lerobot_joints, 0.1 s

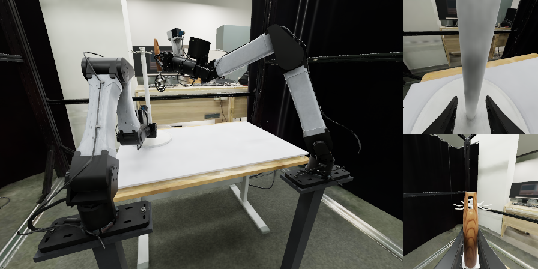R joints 45 116 92 37 3 0, 444 126 384, 72 66 23, 68 -74 -1, 24. L joints -10 130 51 68 8 1, 518 191 62, 93 -31 -20, -32 -95 1, 50. Camera -326 180 341, 89 -27 -36, -30 -96 0
{"right_j1.pos": 45.2, "right_j2.pos": 116.2, "right_j3.pos": 92.3, "right_j4.pos": 37.3, "right_j5.pos": 2.8, "right_j6.pos": -0.4, "right_grip.pos": 25, "left_j1.pos": -10.3, "left_j2.pos": 129.5, "left_j3.pos": 50.6, "left_j4.pos": 67.7, "left_j5.pos": 8.2, "left_j6.pos": 0.7, "left_grip.pos": 53}

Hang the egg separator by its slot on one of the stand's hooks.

{"right_j1.pos": 44.9, "right_j2.pos": 120.2, "right_j3.pos": 94.7, "right_j4.pos": 38.0, "right_j5.pos": 2.5, "right_j6.pos": -0.7, "right_grip.pos": 0, "left_j1.pos": -10.3, "left_j2.pos": 129.5, "left_j3.pos": 50.6, "left_j4.pos": 67.7, "left_j5.pos": 8.2, "left_j6.pos": 0.7, "left_grip.pos": 53}
